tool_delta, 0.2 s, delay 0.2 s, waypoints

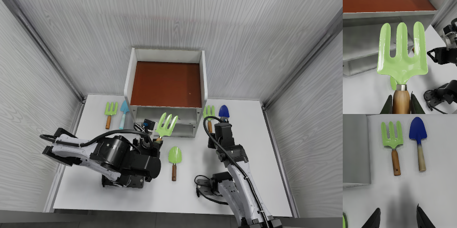R 238 831 346, 10 80 60, 99 0 -16, 46. L -38 661 256, 48 60 64, 87 -24 -42, 22. Camera 976, 2 87 50, 100 -2 0

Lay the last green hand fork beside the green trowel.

R505532515504495489499 L452496533514499495494
